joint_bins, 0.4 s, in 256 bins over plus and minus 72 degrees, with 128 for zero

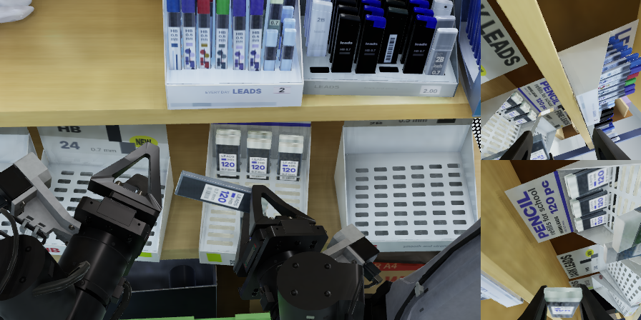R joints 84 91 23 63 69 112, 186 -20 157, 96 26 -5, -12 28 -95, 32. L joints -87 55 11 57 -68 -59, 171 99 233, 94 -32 9, -19 -30 94, 60. Camera -251 9 717, 67 -1 -74, -1 -100 1

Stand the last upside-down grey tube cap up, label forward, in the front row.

132 126 152 58 129 125 77 146 85 141 66 152 129 175
